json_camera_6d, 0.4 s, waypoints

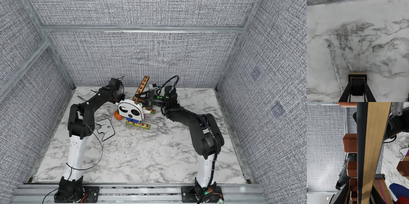R -85 -25 826, -98 -16 11, -2 64 77, 27. L -236 -12 1089, 7 17 98, 99 12 -9, 19. Camera 869, 1 -64 -77
{"right": {"position": [-0.085, -0.025, 0.826], "rotation": [0.190, -0.752, 0.631, -0.015, 0.641, 0.768], "gripper": 0.027}, "left": {"position": [-0.236, -0.012, 1.089], "rotation": [0.131, -0.979, 0.157, 0.989, 0.118, -0.087], "gripper": 0.019}}

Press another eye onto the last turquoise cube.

{"right": {"position": [-0.085, -0.025, 0.826], "rotation": [0.191, -0.751, 0.632, -0.014, 0.641, 0.767], "gripper": 0.000}, "left": {"position": [-0.241, -0.040, 0.940], "rotation": [0.463, -0.879, -0.119, 0.862, 0.477, -0.171], "gripper": 0.000}}
